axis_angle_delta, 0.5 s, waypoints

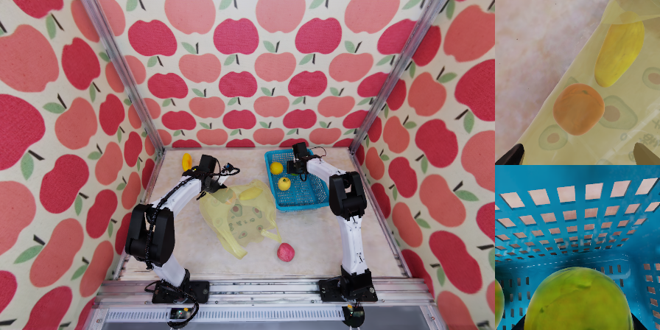R 560 -199 41, 53 -3 -85, -3 -100 1, 64. L 377 169 123, 36 -32 -88, -66 -75 1, 94. Camera -115 58 891, 64 0 -77, -1 -100 -1

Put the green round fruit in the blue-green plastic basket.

right position: 1.0 0.0 0.0; rotation: 0.25 -0.89 -0.39 2.3; gripper: 2.4
left position: 0.1 0.1 0.0; rotation: 0.16 -0.83 0.53 0.3; gripper: 9.4
